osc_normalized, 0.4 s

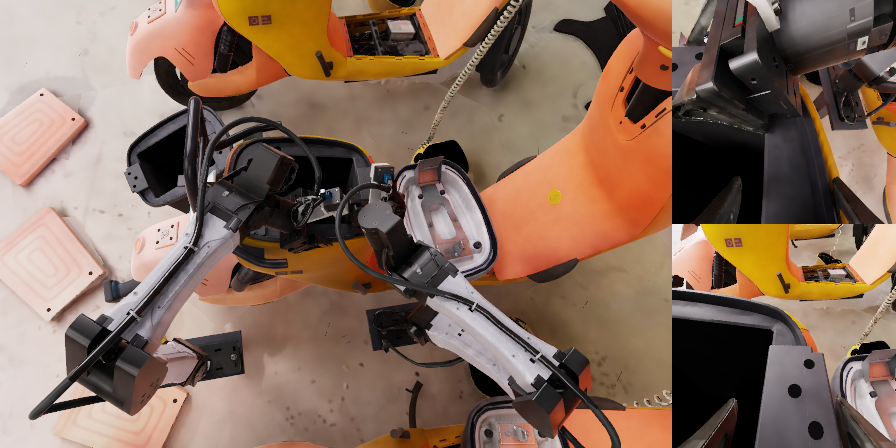R 290 -160 613, 85 -1 -53, -4 -100 -4, 69. L 218 -58 629, -19 -73 -65, -98 9 18, 59. Camera 51 2 1321, 24 -11 -96, -15 -98 8

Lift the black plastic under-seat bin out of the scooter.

[-0.003, 0.005, -0.006, 0.001, 0.006, 0.001, 0.41, -0.013, -0.003, 0.005, -0.003, 0.001, -0.001, 0.61]
